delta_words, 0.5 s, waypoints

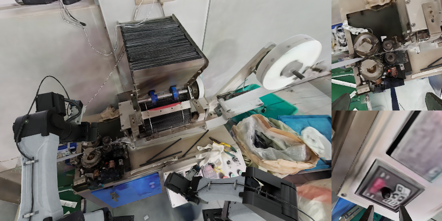R 46 832 236, -16 89 44, 74 40 -54, 33. L -329 520 329, -3 89 45, 100 0 7, 92. Camera 832, -2 76 65, 100 3 0

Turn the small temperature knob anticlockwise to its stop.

R right 4 down 17 away 12 tipaway 1 tipright 2 open 1 L right 0 tipaway 0
